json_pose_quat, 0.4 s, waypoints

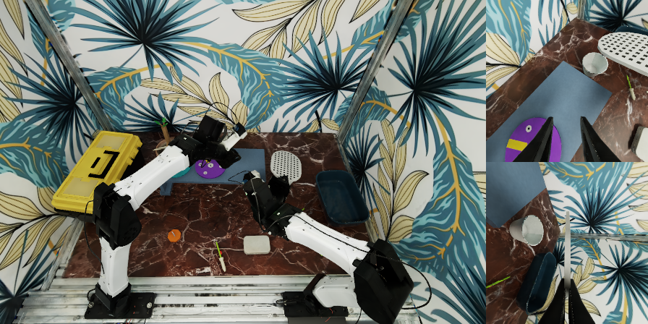R 335 -214 224, 85 -46 -26, 20 -17 96, 6. L 443 -46 224, 46 -55 -70, -79 -61 -5, 35. Camera -115 -56 882, 62 -2 -78, -1 -100 2
{"right": {"position": [0.335, -0.214, 0.224], "rotation": [0.514, 0.693, 0.388, 0.324], "gripper": 0.006}, "left": {"position": [0.443, -0.046, 0.224], "rotation": [0.152, 0.822, -0.415, 0.359], "gripper": 0.035}}

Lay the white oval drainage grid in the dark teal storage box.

{"right": {"position": [0.314, -0.353, 0.220], "rotation": [0.395, 0.718, 0.510, 0.259], "gripper": 0.000}, "left": {"position": [0.402, -0.008, 0.196], "rotation": [0.069, 0.895, -0.194, 0.396]}}
